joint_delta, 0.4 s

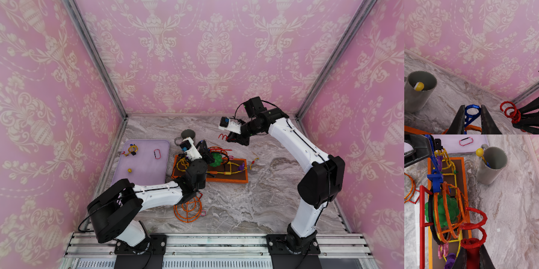R joints 24 106 102 -59 -27 -53, 378 -65 230, 20 57 -80, 98 -18 11, 15. L joints -53 87 39 45 -48 -36, 339 59 243, 100 -9 -3, -6 -83 56, 20. Camera -120 58 882, 63 0 -78, 0 -100 0

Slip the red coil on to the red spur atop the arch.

R500499492532485509485 L496503488537494497480
